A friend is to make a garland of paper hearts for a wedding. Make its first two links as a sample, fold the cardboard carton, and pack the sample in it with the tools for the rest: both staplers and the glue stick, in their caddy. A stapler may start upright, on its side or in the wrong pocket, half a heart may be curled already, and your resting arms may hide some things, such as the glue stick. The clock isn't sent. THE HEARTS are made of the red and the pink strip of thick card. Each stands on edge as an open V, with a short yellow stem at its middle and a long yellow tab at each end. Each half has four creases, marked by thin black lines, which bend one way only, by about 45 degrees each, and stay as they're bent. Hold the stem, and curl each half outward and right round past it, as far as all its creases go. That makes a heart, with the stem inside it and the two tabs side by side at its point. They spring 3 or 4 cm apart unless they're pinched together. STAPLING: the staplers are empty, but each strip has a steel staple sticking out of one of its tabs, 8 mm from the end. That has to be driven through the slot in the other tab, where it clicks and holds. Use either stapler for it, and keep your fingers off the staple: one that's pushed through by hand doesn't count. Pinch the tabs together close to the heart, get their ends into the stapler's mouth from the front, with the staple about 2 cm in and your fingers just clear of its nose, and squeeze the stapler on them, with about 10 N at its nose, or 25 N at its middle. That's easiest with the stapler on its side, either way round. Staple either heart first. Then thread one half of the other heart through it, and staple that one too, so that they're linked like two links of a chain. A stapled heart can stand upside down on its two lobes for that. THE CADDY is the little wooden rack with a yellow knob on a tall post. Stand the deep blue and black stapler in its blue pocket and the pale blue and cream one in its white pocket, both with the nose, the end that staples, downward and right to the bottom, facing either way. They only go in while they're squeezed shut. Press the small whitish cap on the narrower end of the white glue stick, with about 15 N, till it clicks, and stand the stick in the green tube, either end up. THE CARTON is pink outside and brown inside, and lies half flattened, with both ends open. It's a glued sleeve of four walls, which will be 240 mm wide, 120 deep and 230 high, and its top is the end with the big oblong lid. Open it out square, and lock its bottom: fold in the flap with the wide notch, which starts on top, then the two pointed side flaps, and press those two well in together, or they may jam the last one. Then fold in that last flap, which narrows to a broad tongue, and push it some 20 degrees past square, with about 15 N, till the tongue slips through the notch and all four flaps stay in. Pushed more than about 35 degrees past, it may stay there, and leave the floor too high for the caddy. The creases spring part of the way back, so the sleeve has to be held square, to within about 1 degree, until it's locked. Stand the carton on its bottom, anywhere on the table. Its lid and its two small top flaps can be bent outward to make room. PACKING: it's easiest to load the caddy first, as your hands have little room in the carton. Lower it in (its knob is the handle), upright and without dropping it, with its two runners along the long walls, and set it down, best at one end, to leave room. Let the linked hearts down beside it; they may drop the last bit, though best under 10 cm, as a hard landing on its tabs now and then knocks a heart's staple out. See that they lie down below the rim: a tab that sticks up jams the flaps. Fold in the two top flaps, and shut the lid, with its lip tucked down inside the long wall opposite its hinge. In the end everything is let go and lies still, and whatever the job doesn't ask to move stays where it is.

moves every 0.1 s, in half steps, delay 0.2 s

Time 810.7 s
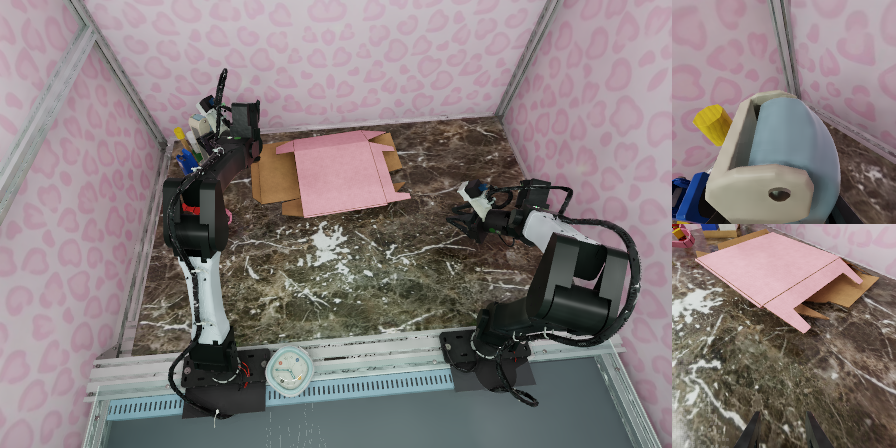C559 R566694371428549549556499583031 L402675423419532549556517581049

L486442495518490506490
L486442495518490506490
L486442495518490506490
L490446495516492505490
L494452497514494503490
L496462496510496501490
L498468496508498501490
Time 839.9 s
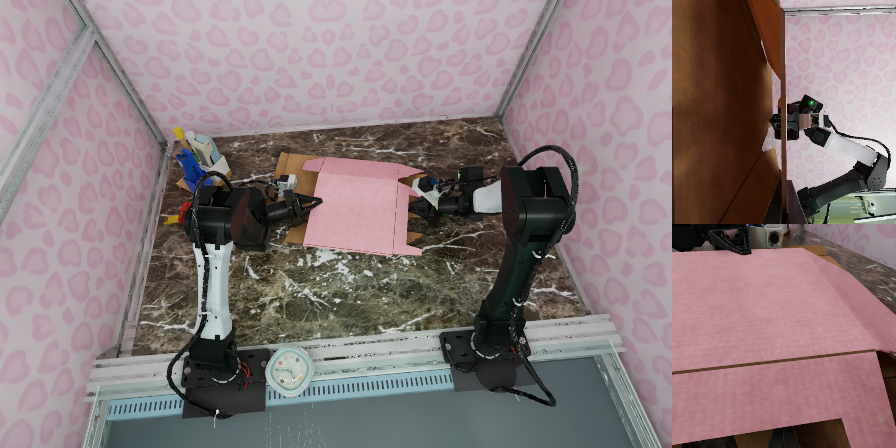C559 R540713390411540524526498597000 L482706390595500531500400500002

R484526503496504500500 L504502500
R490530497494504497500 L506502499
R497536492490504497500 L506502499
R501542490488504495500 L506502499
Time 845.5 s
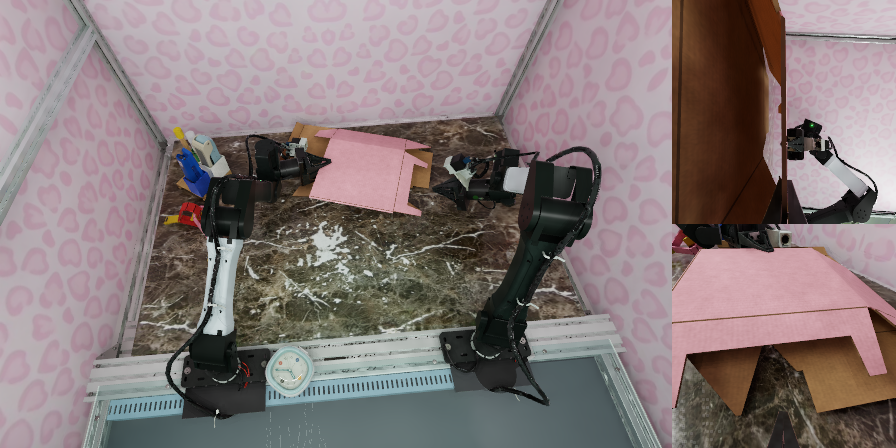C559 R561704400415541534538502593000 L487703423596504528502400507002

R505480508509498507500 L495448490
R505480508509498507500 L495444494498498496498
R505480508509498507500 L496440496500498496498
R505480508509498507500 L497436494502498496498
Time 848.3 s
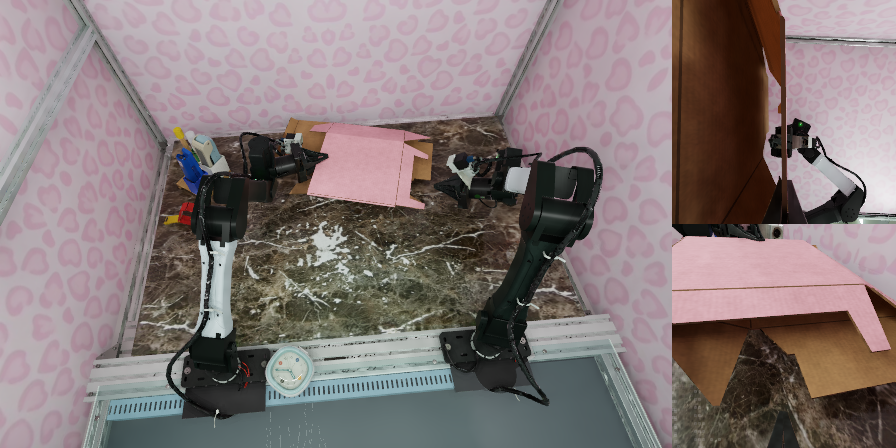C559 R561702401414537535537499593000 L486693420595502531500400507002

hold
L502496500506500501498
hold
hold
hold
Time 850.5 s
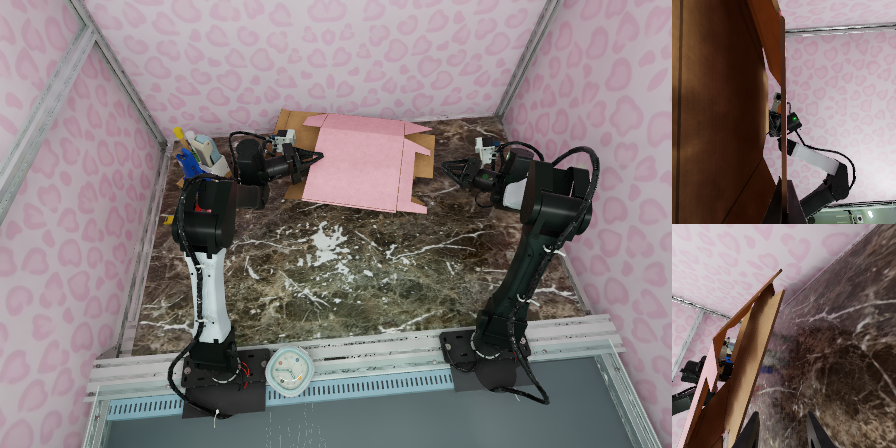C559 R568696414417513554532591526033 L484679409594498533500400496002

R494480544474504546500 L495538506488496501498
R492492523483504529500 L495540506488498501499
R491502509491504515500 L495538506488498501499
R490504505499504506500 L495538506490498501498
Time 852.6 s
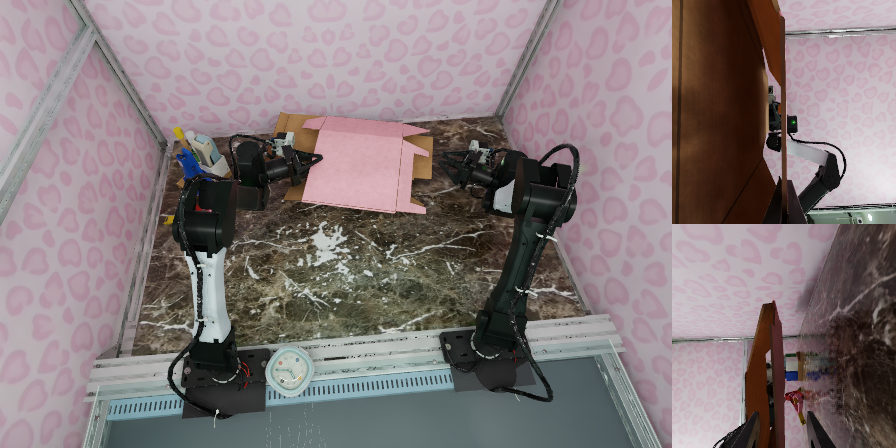C559 R567695420416501554499600498033 L483681409594499534500400498002

R499510512506506497500 L498518502494500499499
R499510512506506497500 L498518502494500499498
R499510512506506497500 L498518502494500499499
R499510512506506497500 L500518502494500499498
R499508510506506499500 L500516502
R499504508506506499500 L500508500
R501498506504504498500
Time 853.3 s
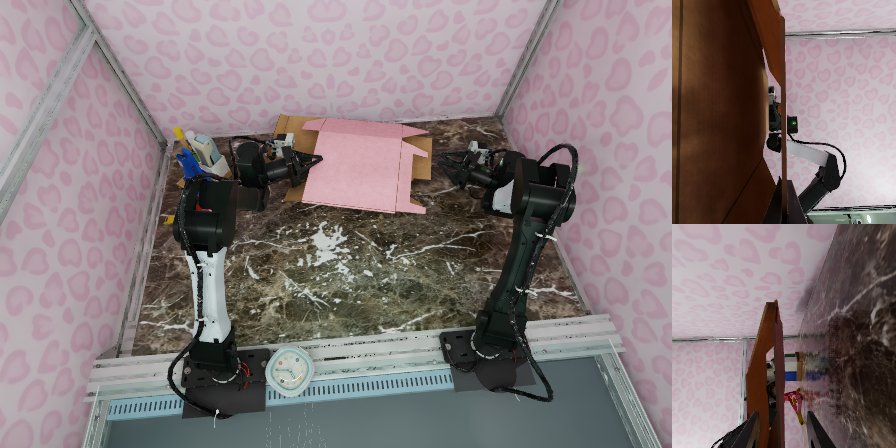C559 R566696420416501554500600498033 L483683409594500534500400499002

R502496504
R502496504
R502496504
R502496504
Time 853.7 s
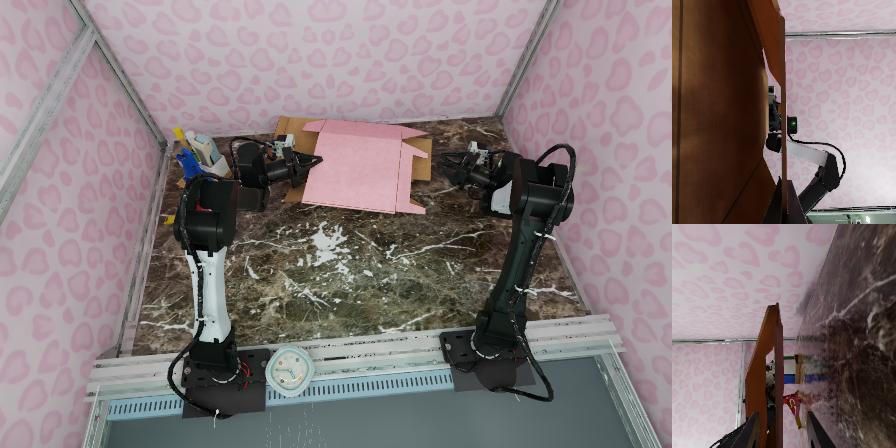C559 R566696421417501555500600499033 L483684409594500534500400500002

R502496502
R502496502
R502496502
R502496502
R502496502
R502496502
R500496502
R489496509
R479496516
R466496521
R462496527
R463500529
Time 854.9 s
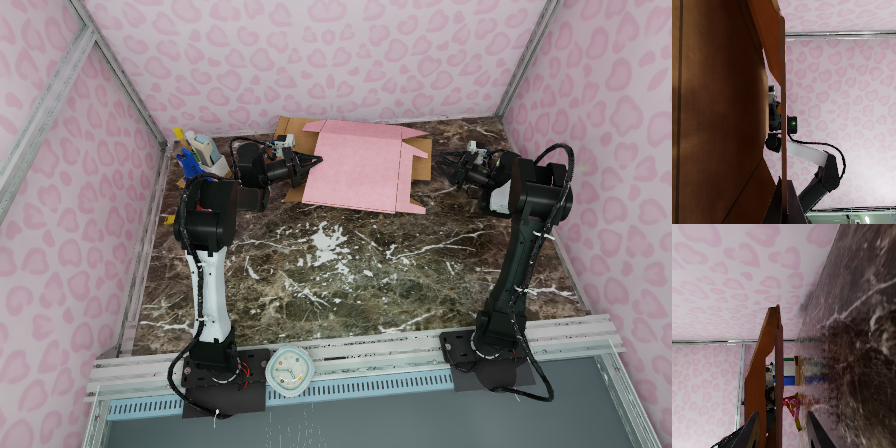C559 R564696422417501556501600500033 L483684409594500534500400500002

R467506529
R469508531
R467510531
R474508526
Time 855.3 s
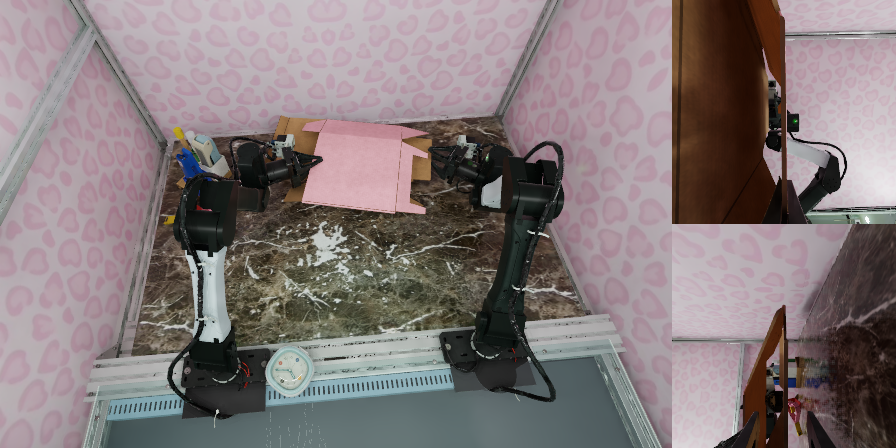C559 R558695425416500555501600501033 L483684409594500534500400500002

R480506522
R491506515
R499506512
R499506506500502502467
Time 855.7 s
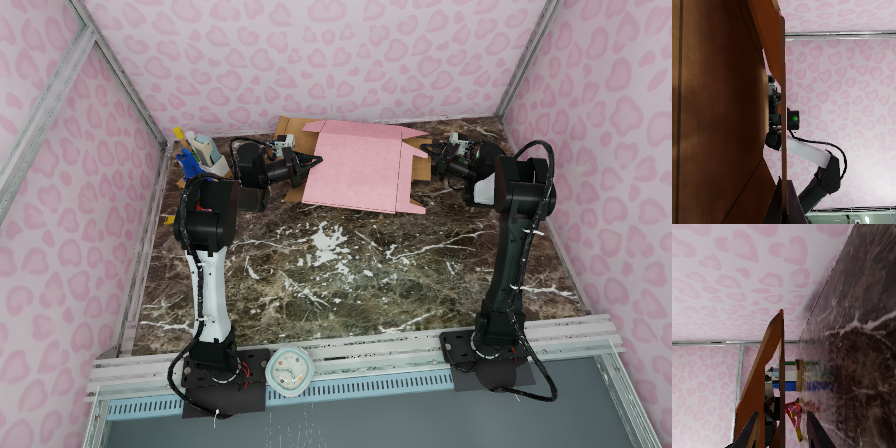C559 R553695428417501555501600501033 L483684409594500534500400500002

R499506506500500500467
R500504504500500500487
R500502504
R500502504
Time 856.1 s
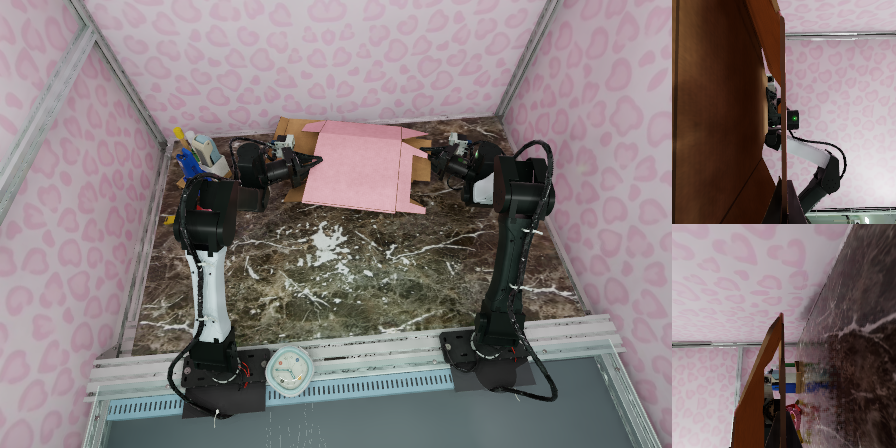C559 R553696429417501556501600500002 L483684409594500535500400501002

R500502504
R500502504
R500502504
R500502504
R500502504
R498490498502498500499 L499474506506498501499
R497480492504496500499 L499450512510496499499
R495470486508494501499 L496426518514494499498
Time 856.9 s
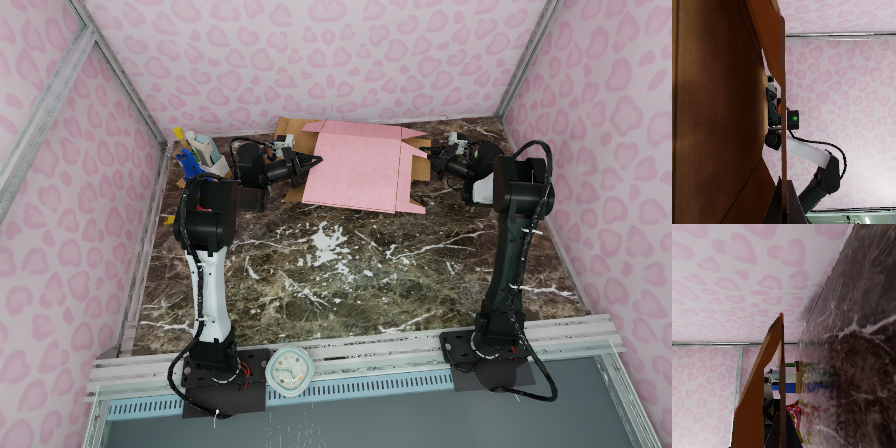C559 R553696429417501555501600501002 L483684409594500535500400500002

R494462479510490499499 L496402522520494500499
R488462471510488499499 L494388528520490500499
R484464458510484499499 L491380531522488500498
R478466448510480499499 L489382533522486500499
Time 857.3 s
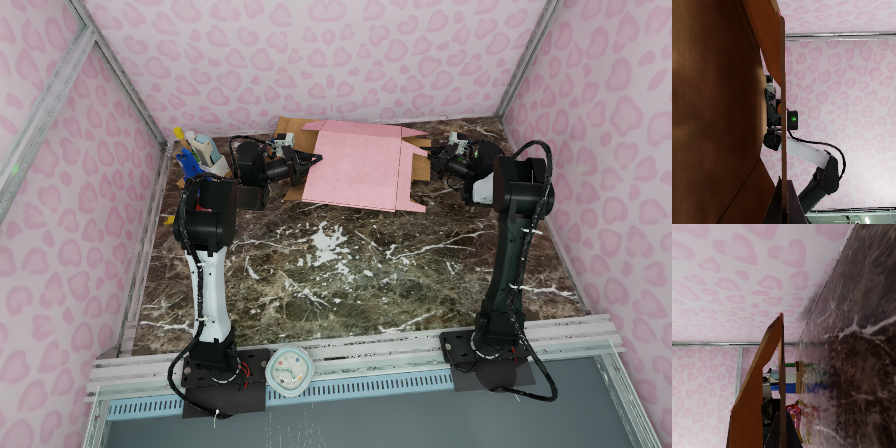C559 R553696429417500556501600501002 L483682410594500535500400500002

R475468440510476499499 L487386537522484500498
R472472433510474497499 L484410543518482500498
R468472427510470497499 L484428549514480499498
R466470425510468497499 L484434551512478501499
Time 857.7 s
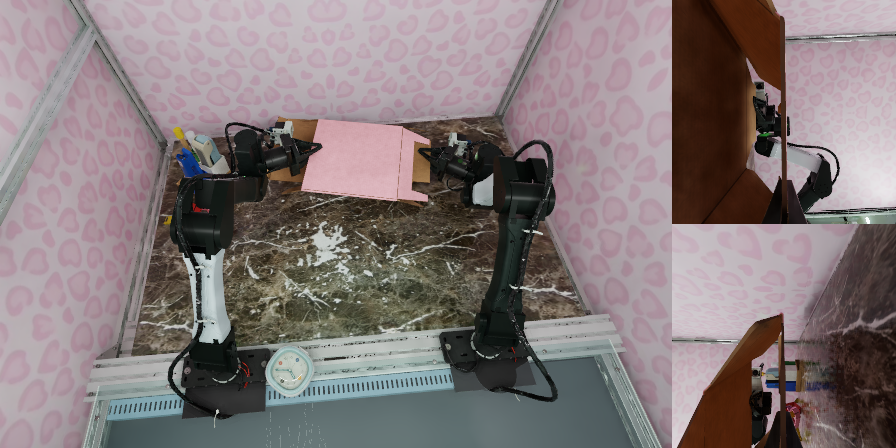C559 R552695427417500555501600503002 L483674413594499535499400498002

R465468423510466499499 L481440555512478501498
R467466423510468499499 L484444551512480501498
R470464425510472499499 L486448549512482501498
R474466430508474499499 L488454545510484501498
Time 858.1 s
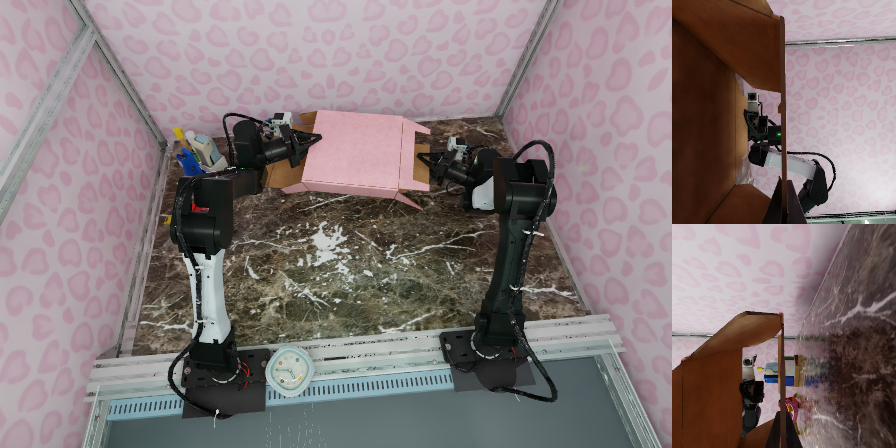C559 R551696423415500553502600504002 L483669416593498537499400497002

R476468432508476499499 L488460545510486501498
R476474432506476499499 L490466545508486503498
R476478430506478499499 L490470545508486503498
R476478430506478499499 L490472543508486501498
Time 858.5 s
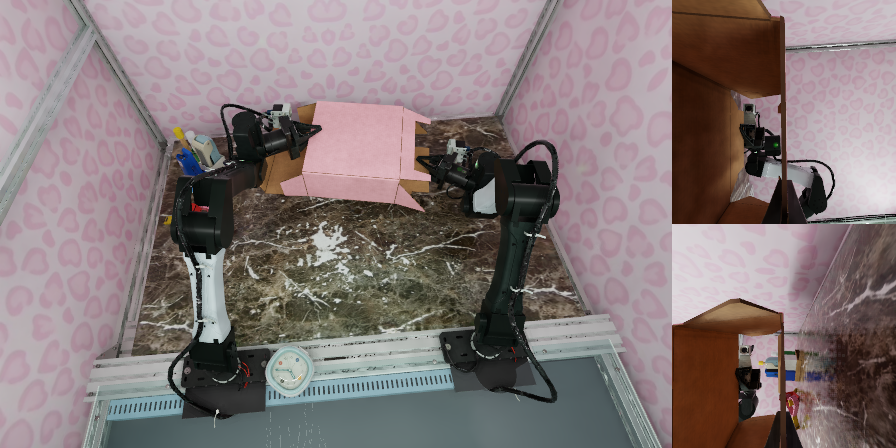C559 R550694418415499552502600505002 L483665420593498538499400496002

R476476430508478499499 L490472545510486501499
R476476432508478499499 L490474545510486501498
R474478431508478499499 L490474547510486501499
R474478430508476499499 L490476545510484501499
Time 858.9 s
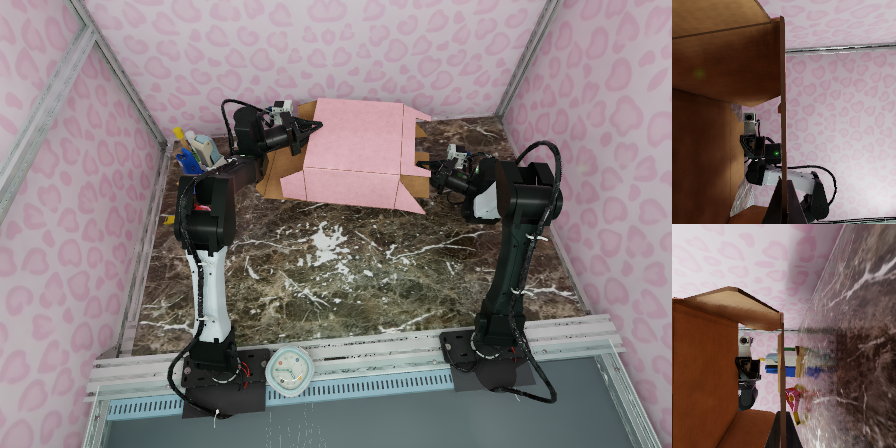C559 R549694414415500552502600504002 L483665423593498537499400497002

R472478429508476499499 L488478547510484501499
R470480427508474499499 L488482549510482501498
R468478425508474499499 L486484551510482501498
R467480423508472499499 L483486553510480499498
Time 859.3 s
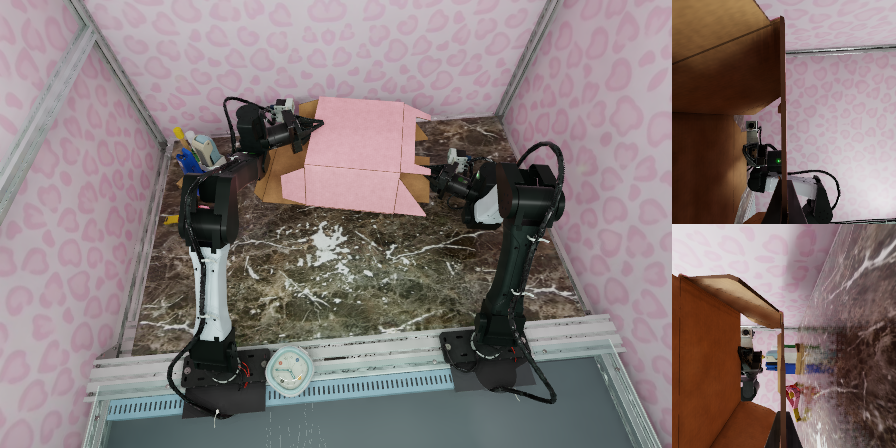C559 R549694410415500553502600504002 L484667426593499537500400497002

R465480421508470499499 L483488553510480499498
R465480421508468499499 L481490555512478499498
R463480419508468499499 L481492557512478499499
R462494424504468498499 L480498548508476501498
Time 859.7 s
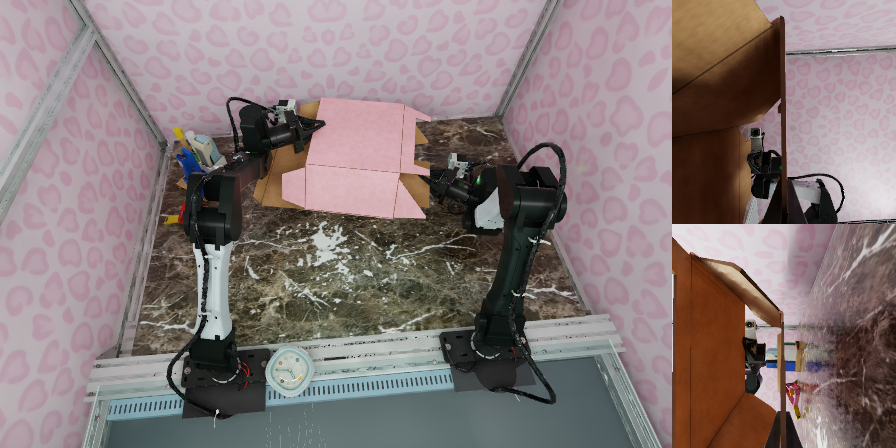C559 R549695406415500553502600504002 L485670428593499536500400497002

R464506431500468500499 L478504540504476500498
R465504439500468500499 L477494536504476500498
R465502441502468500499 L477492536506476501498
R469494459506470499499 L478464526508478501499
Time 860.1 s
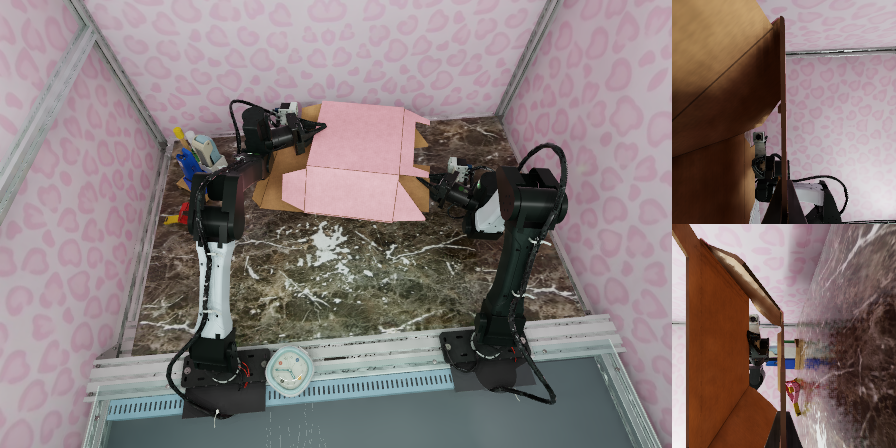C559 R549695404415500553502600503002 L485673430594499535500400498002

R474484476508474499499 L479434516512480499498
R474482480510474499499 L479430514514480499499
R481482492508480499499 L484424501512484499499
R490486503506488501499 L489426489508488499499
R495492512504492500499 L494430479506492499498
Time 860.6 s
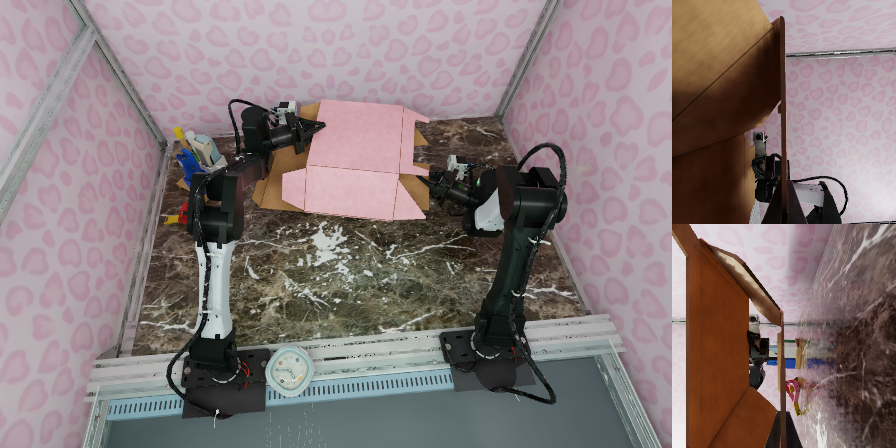C559 R548695405414499552502600504002 L484672430593499537500400497002

R500494520502498500499 L496436476504496500499
R506492527500500502499 L498444474502498500499
R511492531500504502499 L501448470500500500498
R513494533498506502499 L503458466498502500499
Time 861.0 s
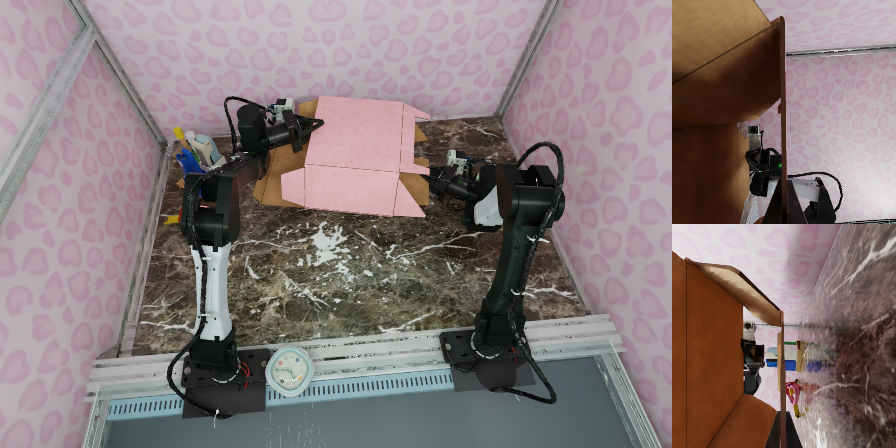C559 R548694409414499551502600506002 L484667427593498537500400495002

R517494532498508502499 L503464468498502500498
R518492528498508502499 L502468472498502500498
R518492526498508502499 L502470474
R513494513498506502499 L501480484498502500498
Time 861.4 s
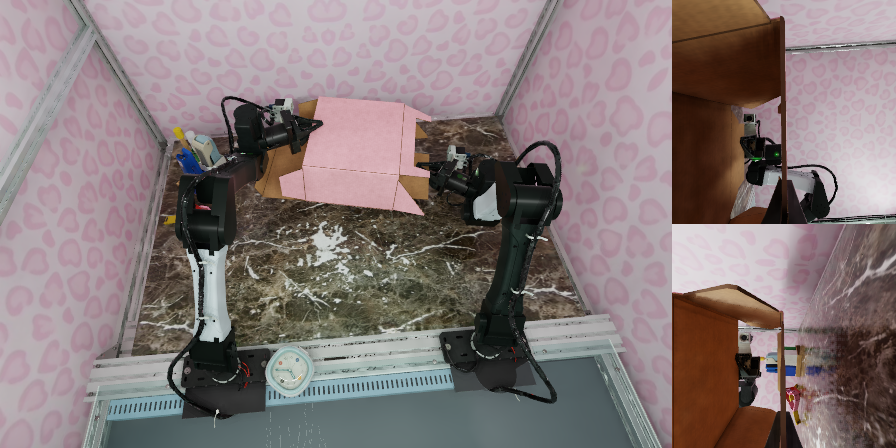C559 R549694414415499553502600505002 L483665423593499536500400496002

R510498505 L503488490
R508500499498504502499 L502492496498500500498
R506502497 L502496500
R507504493496502502499 L502502500496498500498
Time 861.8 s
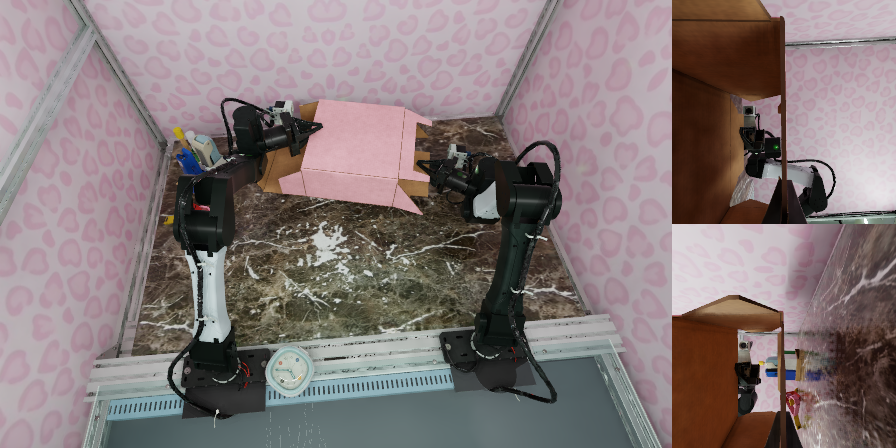C559 R550695416416500554502600504002 L483665421594499534500400497002

R507508491494502503499 L502508502494498499498
R507510489494502503499 L502514504492498499498
R505510488494502503499 L502512504492498499499
R505510488494502503499 L502512504494498499499
R507506491494502501499 L502510504494498499498
R507506491494502501499 L502508504494498499498
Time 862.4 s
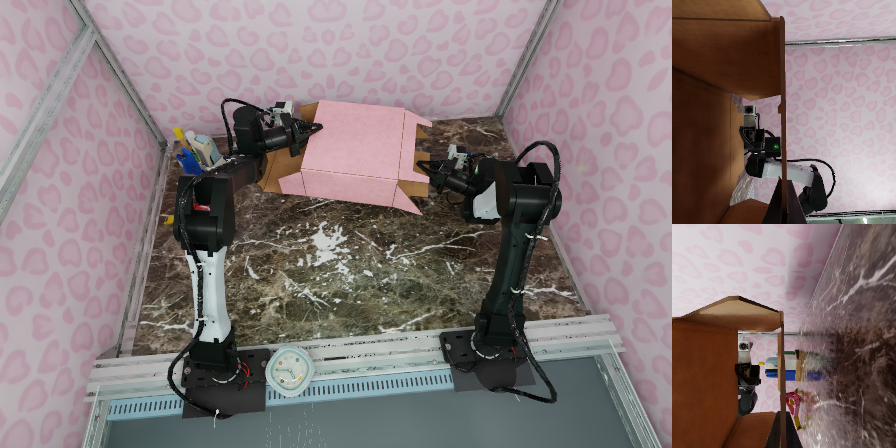C559 R550695415416500554502600503002 L483665421594499534500400498002

R507504491494502501499 L502508504494498499498
R505504490 L502508504494498499498
R505504490 L502508504494498499499
R507504493 L502506504494496499499
R507504493 L502506504
R507502493 L502504502
R507502493 L502504504
R507502493 L502504504
R507502493 L502504504
R507502493 L502502504
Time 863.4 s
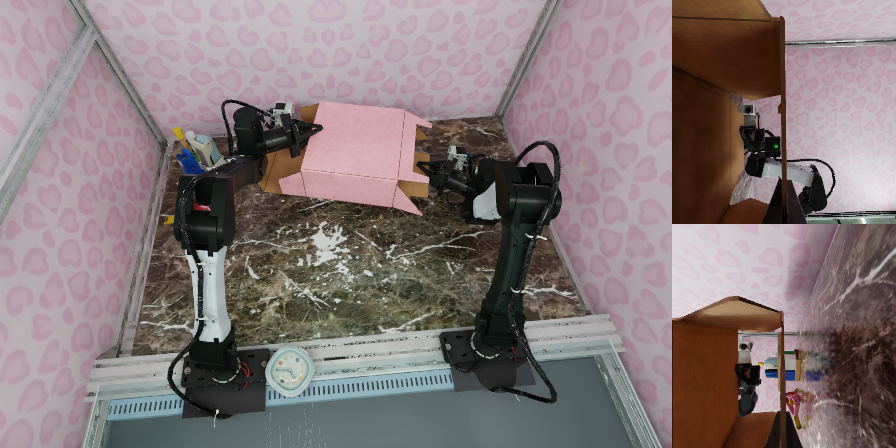C559 R550696415416500555502600502002 L483666421594499534500400499002

R505500492 L502502504
R505500492 L502502504
R505500492 L502502504
R505500494 L502500504
R505498494 L502500504
R505498494 L502500504
R505498494 L502500504
R505498494 L502500504
R505498494 L502500504
R505496494 L502498504
R504494496 L501496506
R504492500 L501494506
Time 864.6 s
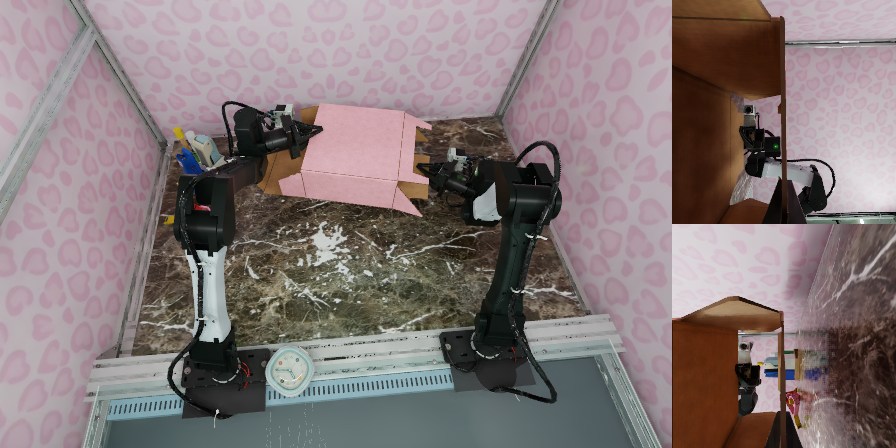C559 R550697414416501555501600500002 L483667420594500534500400501002

R504490500 L501492506
R504490500 L501492506
R504506500501500490499 L501514510
R504524500500500478499 L503538514
R502536502497500462499 L502558518
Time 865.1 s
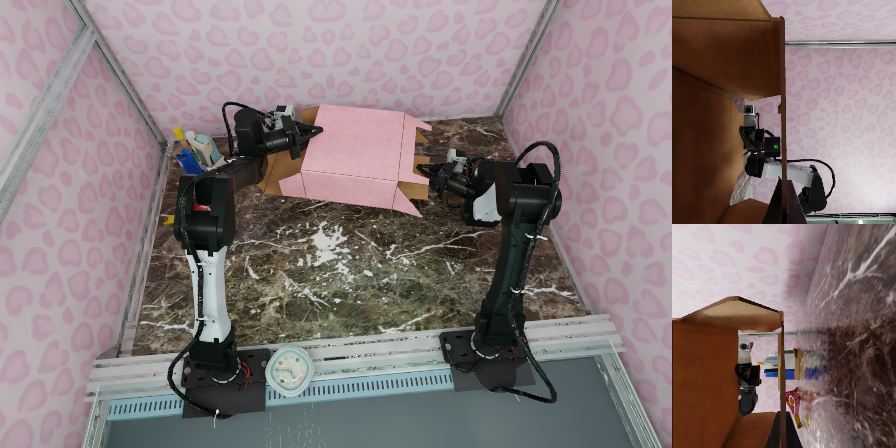C559 R550697414416502555501600499002 L484668420594500534500400502002

R498538502496500448499 L502566520
R494534503497500440499 L500564520506496501498
R493530507499500438499 L498558520508496501499
R489526509499498442499 L494550518510496501498
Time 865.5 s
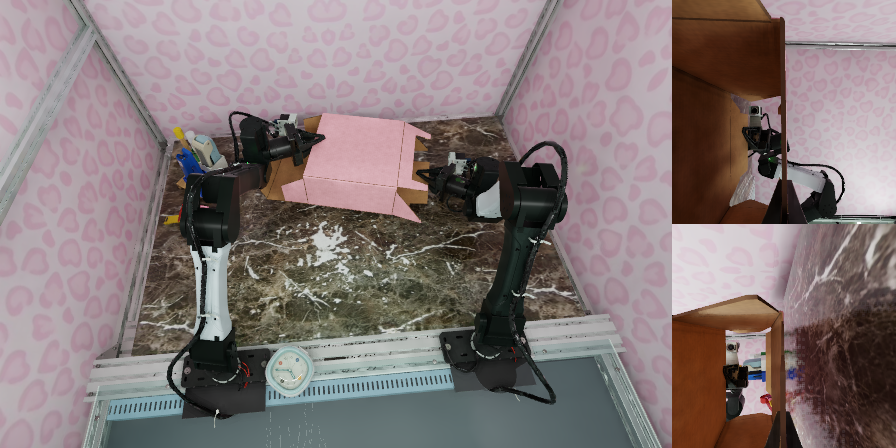C559 R551704414419518555517598494002 L485677422594501533500400504002

R489524507501498446499 L495544514508496501499
R491518507503496460499 L493532511508496501498
R494510505504496472499 L493520511508496501498
R495506506506496482499 L493512511508496501499
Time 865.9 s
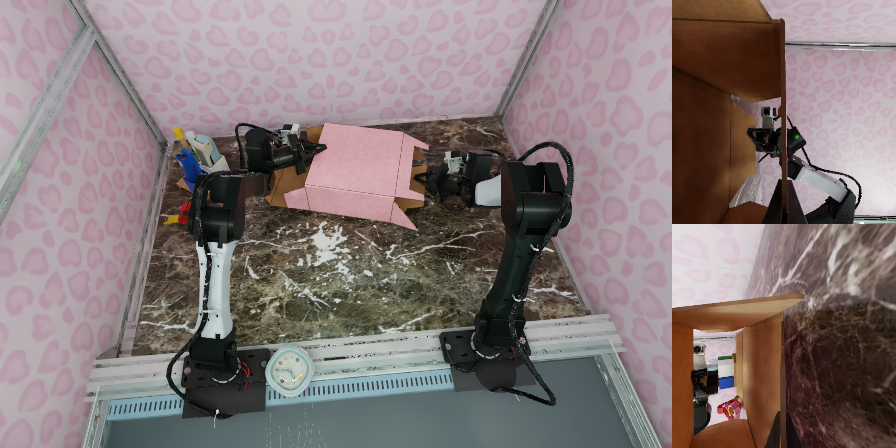C559 R550710414427541554542590490002 L485687422594501533500400504002

R496506502505496488499 L493510509506496501498
R496504500503496492499 L493524507496496502499
R496502500503496494499 L494538505490496501499
R496502498501496494514 L494548503484496503498
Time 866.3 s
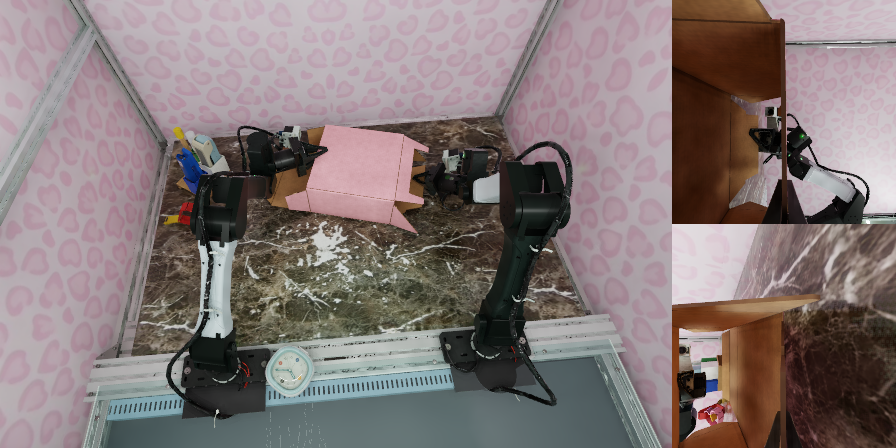C559 R550711415430545555549587491002 L485689423594500533500400501002

R496502498500496496513 L494560503480496502499
R494502497500496496509 L492558501480498502499
R492496499502496498500 L492558499480498502498
R503484490504494500500 L494558499480500502499
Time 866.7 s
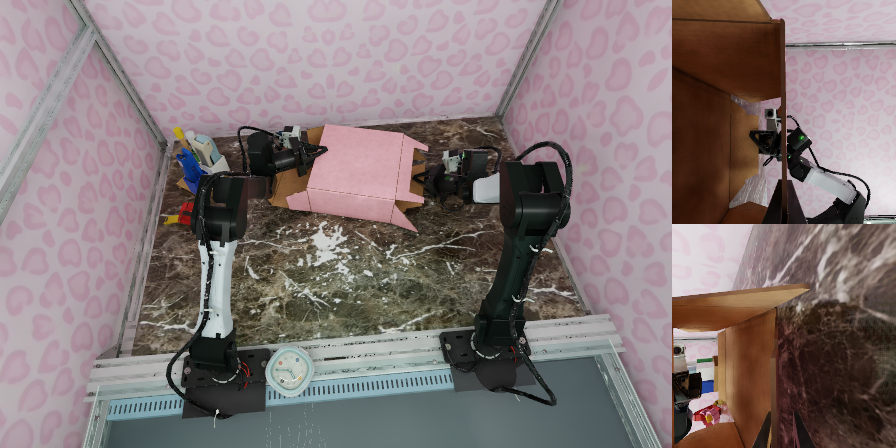C559 R551712415431547555551586490014 L485689423594500534500400500002

R516474479504494500500 L494558497480500502499
R527466468504494500500 L494558497480500502498
R533456461504492500500 L494558497480500502498
R531452465514484495500 L494558497480500502498
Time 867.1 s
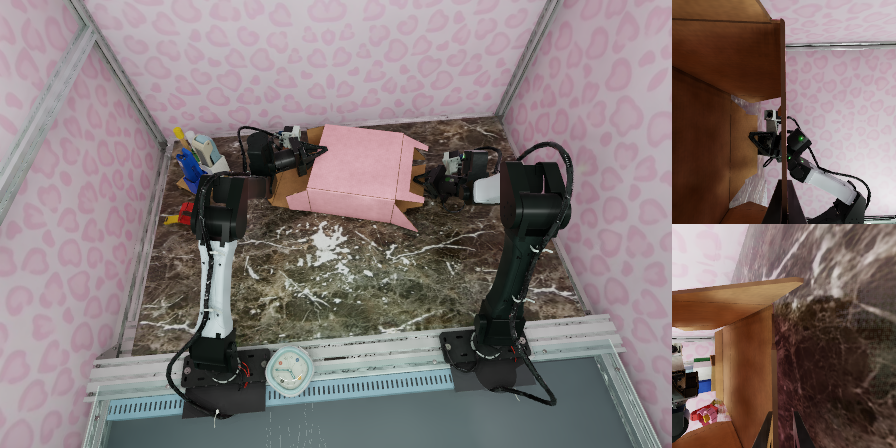C559 R552712413432548554552585490014 L485689423594500534500400500002

R523458464521474492500 L494558497480500502499
R509468463534460483500 L496558498480500502498
R503476460542452478500 L496556498480500502498
R495476461555442471494 L496556498480500502498
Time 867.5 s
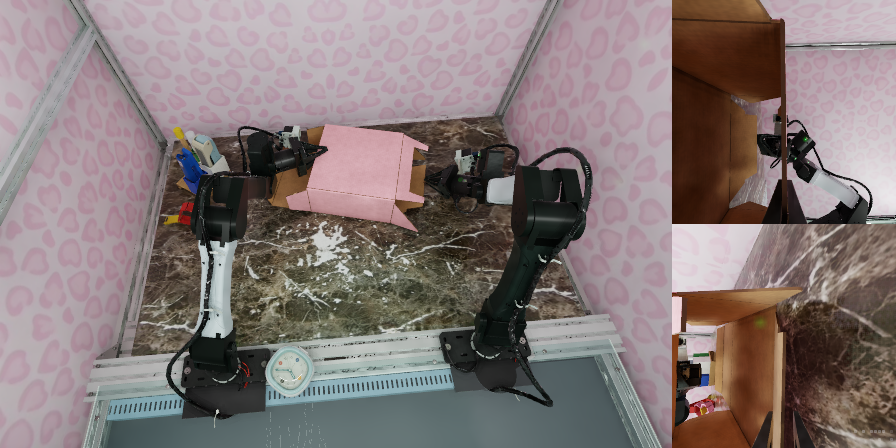C559 R558707410432549555556583496014 L485689423594500534500400500002

R493472465565436467494 L496556498480500502499
R491468469573432466500 L496556498480500502498
R492462473579430469500 L496556498480500502499
R494458477585430471493 L496556498480500502499
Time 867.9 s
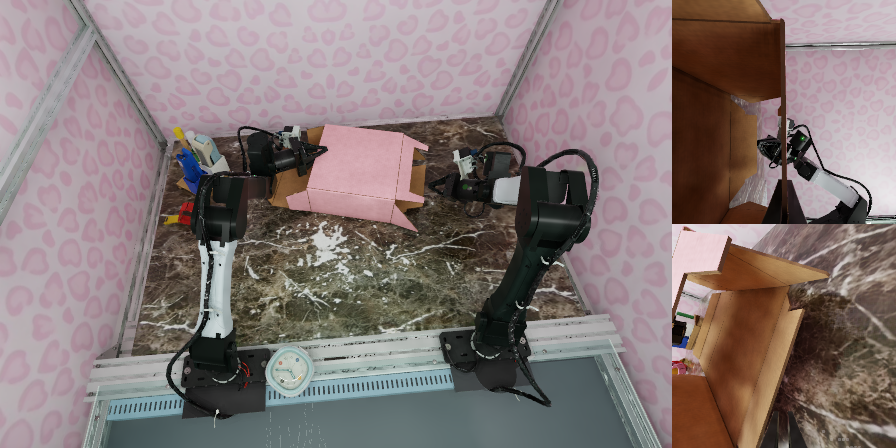C559 R560708404428549549566570527007 L485689423594500534500400500002

R494460475587430473493 L496556498480500502498
R492466473586432475500 L496542500486500501499
R490468471586434479500 L496528502490500501498
R490472473573444486500 L496530502490500501498
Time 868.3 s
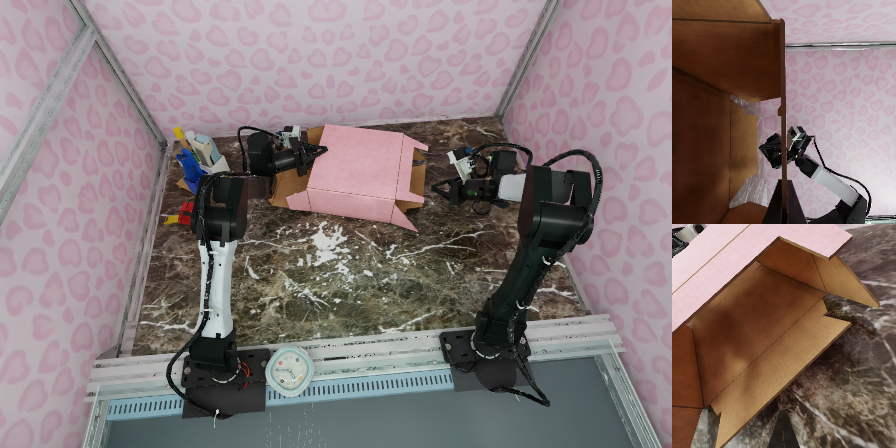C559 R561706402423546543562539568000 L485689423594500534500400500002

R490476477561454493500 L496530502490500501499
R489482483538468499500 L496530502490500501499
R489484487522480506500 L496530502490500501499
R491486491509488509500 L496530502490500501499
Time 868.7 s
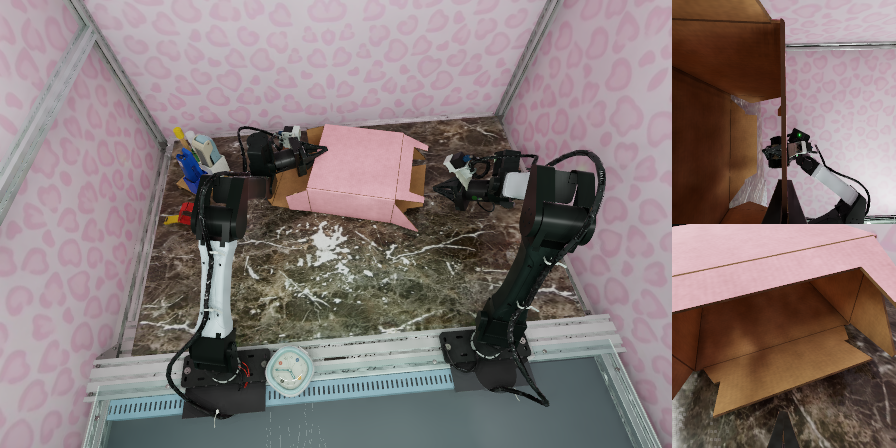C559 R561704399418542539545504589000 L485689423594500534500400500002

R493488493503490512500 L498530502490500501498
R493488493501492512500 L496530500490500501499
R493488493499494514500 L496530498492500503498
R493488493497494514500 L496530498492500503498
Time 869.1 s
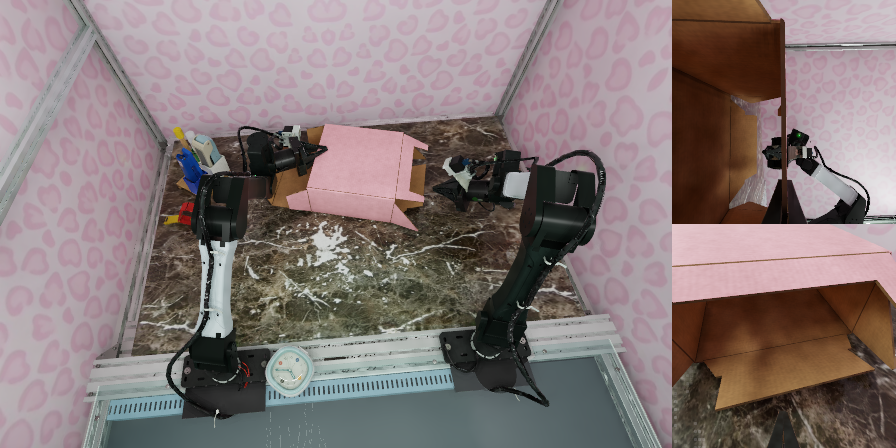C559 R561703399417541538540496591000 L485689423594499534499400500002

R493488493497494514500 L496530498490500503499
R493488493497494514500 L498530498492500503498
R493488493495494514500 L496530498492500503498
R493488493495494514500 L496530498492500503498
R494492495495496512500 L496530498490500503498
R494494495497496512500 L496530498492500503498
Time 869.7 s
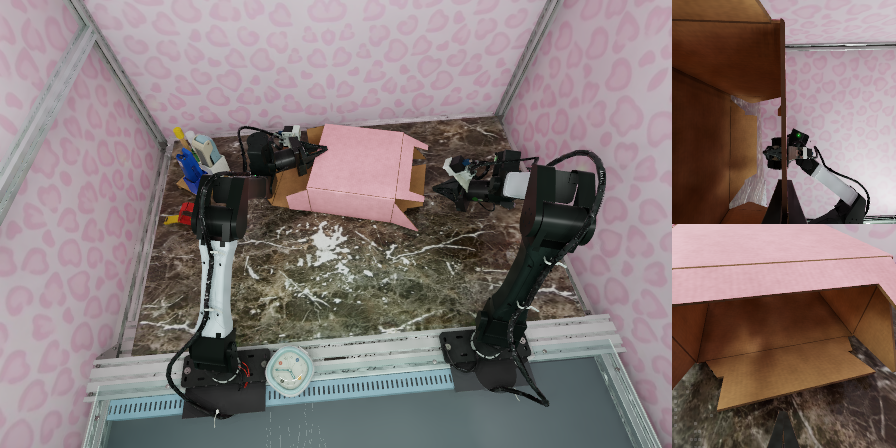C559 R560703399417540538539496592000 L485689423594499534499400500002

R494494495497496510500 L496530498492500503498
R494494495497496510500 L496530498492500503498
R494494495497498510500 L496530498490500503498
R494494495497496510500 L496530498490500503498
